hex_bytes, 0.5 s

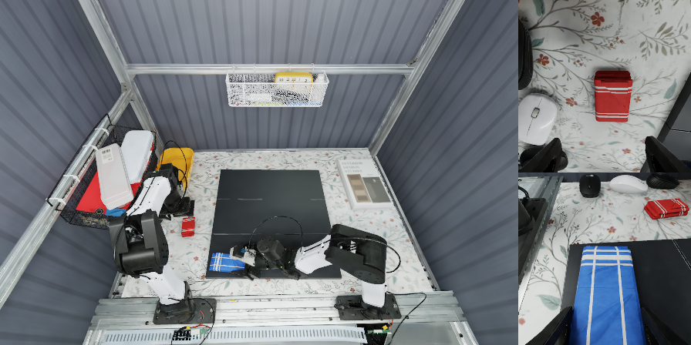R -79 848 258, -87 49 8, 9 -1 100, 61. L -304 793 415, -4 100 0, 99 4 14, 78. Camera 887, 0 78 63, 100 -1 0

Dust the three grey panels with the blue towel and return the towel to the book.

6AB82F5B27EA80B7FF6358008008008008008001FA
